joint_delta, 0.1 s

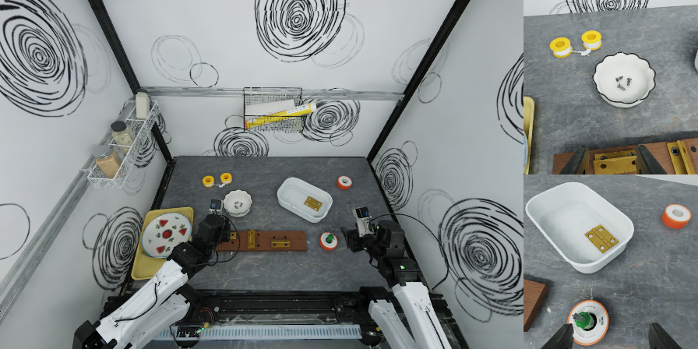R joints 0 32 30 -35 -11 -10, 236 -270 169, 78 20 -59, 26 -97 1, 59. L joints -33 47 34 -25 -23 -16, 261 211 177, 83 -6 -55, -8 -100 -1, 37. Camera -122 74 900, 64 -2 -77, 0 -100 2

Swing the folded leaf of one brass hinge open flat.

R606475507414569549499 L399520566359438402501
